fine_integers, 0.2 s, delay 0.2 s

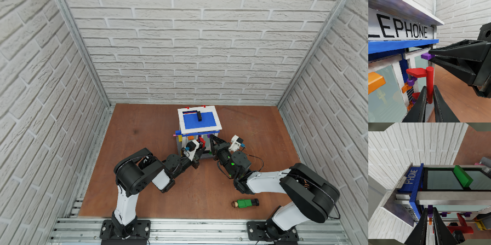R 344 -63 200, 90 44 0, 0 -1 -100, 9. L 321 -20 147, 67 -74 2, -74 -67 1, 11. Camera -121 68 897, 62 0 -78, 1 -100 1
34409,-6279,19982,-13985,8614,-8750,868,32100,-1984,14749,17006,-7528,17370,1065

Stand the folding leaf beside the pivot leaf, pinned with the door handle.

34785,-6088,19987,-13791,9089,-9353,0,32600,-1896,14857,17005,-7439,17440,0
